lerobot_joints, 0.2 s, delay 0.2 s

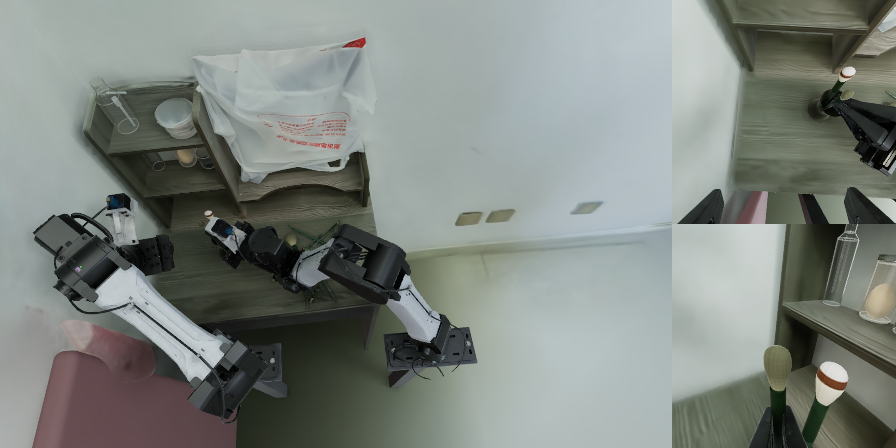R joints 61 121 60 58 1 -6, 283 265 147, 51 86 -5, 86 -50 10, 7. L joints 49 60 78 -81 23 38, 186 341 274, 56 5 -83, 9 -100 0, 77. Camera -152 -14 965, 47 -2 -88, -8 -100 -2
{"right_j1.pos": 60.6, "right_j2.pos": 121.0, "right_j3.pos": 59.9, "right_j4.pos": 58.2, "right_j5.pos": 1.2, "right_j6.pos": -6.3, "right_grip.pos": 8, "left_j1.pos": 48.7, "left_j2.pos": 60.4, "left_j3.pos": 77.8, "left_j4.pos": -81.4, "left_j5.pos": 23.2, "left_j6.pos": 38.2, "left_grip.pos": 82}

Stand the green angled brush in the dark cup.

{"right_j1.pos": 60.6, "right_j2.pos": 121.0, "right_j3.pos": 59.9, "right_j4.pos": 58.4, "right_j5.pos": 1.2, "right_j6.pos": -6.5, "right_grip.pos": 24, "left_j1.pos": 48.7, "left_j2.pos": 60.4, "left_j3.pos": 77.8, "left_j4.pos": -81.4, "left_j5.pos": 23.2, "left_j6.pos": 38.2, "left_grip.pos": 83}
